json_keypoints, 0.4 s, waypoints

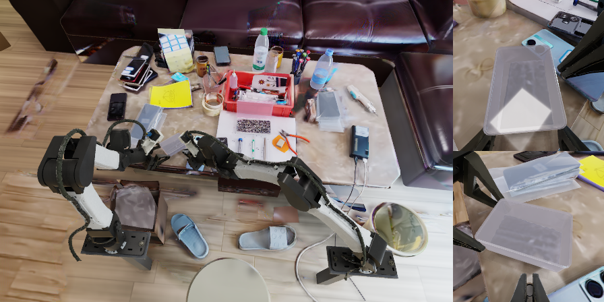R 352 219 42, 45 77 -46, 86 -51 0, 7. L 347 308 41, 54 -65 -54, -77 -64 1, 62. Camera -198 31 944, 53 3 -85, 7 -100 1
{"right": {"points": [298.5, 127.2, 97.3, 340.6, 226.2, 42.3, 364.2, 212.4, 42.3]}, "left": {"points": [282.6, 386.0, 104.8, 315.4, 281.6, 40.8, 378.4, 333.7, 40.3]}}

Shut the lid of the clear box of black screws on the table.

{"right": {"points": [298.5, 127.2, 97.3, 343.8, 224.4, 42.3, 361.1, 214.2, 42.3]}, "left": {"points": [278.0, 383.7, 105.8, 313.1, 281.7, 41.3, 370.8, 329.3, 40.8]}}
